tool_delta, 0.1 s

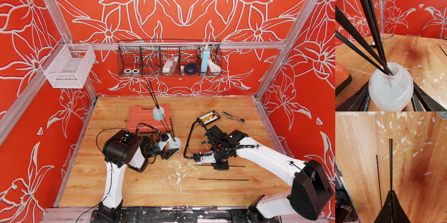R 217 787 336, -8 99 5, 1 -5 100, 2. L 32 837 474, 89 18 41, 42 0 -91, 68. Camera 877, 0 76 65, 100 0 0

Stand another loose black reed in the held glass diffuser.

R521513449494522510498 L500500500500500500492
